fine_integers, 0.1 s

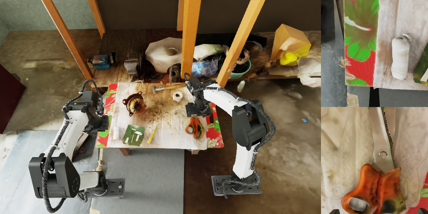R 331 -159 68, -1 0 -100, 6 -100 0, 72. L 250 309 125, 15 0 -99, 3 -100 0, 20. Camera -114 24 916, 51 0 -86, -2 -100 -2
33070,-15914,6800,-31363,-911,152,7214,24971,30941,12461,31311,433,2387,2004

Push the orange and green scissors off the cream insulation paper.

33090,-15957,6800,-31390,-911,135,7246,24512,31039,13200,31305,33,2631,1991
